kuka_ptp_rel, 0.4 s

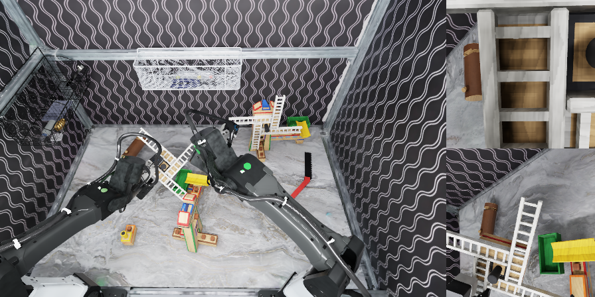R joints 46 86 96 -49 17 63, 329 -45 336, 72 33 -61, -17 -77 -61, 57. L joints -23 77 56 -23 -22 24, 357 177 186, 75 2 -66, -45 -72 -53, 30. Camera -101 -108 914, 62 1 -79, 1 -100 -1

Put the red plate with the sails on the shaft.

R: PTP_REL {A1 -0.21, A2 2.21, A3 1.02, A4 0.78, A5 0.91, A6 0.99}
R: GRIP(57.9)
L: PTP_REL {A1 -7.70, A2 -0.28, A3 -3.31, A4 10.56, A5 -5.97, A6 1.87}
L: GRIP(0.4)
